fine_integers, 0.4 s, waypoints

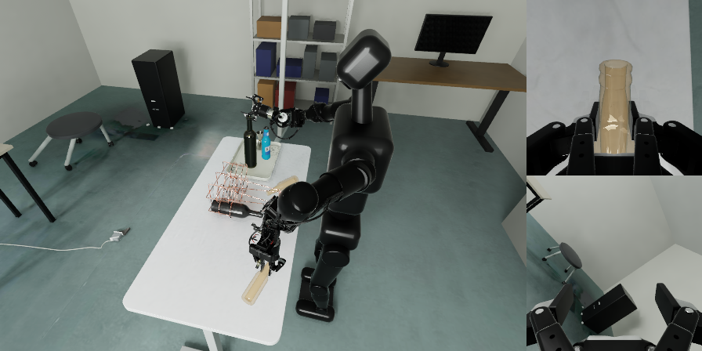R 626 -497 284, 98 -15 13, -19 -54 82, 87. L 249 380 43, 4 16 -99, -97 23 0, 32. Camera 101 954 1020, 21 -74 -64, -96 -27 0
62622,-49681,28358,15259,6695,16054,8740,24920,38042,4298,-18686,23553,1516,3181

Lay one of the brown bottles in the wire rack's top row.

62622,-49681,28358,15259,6695,16054,8740,26411,30931,9043,-14919,26378,-1489,0
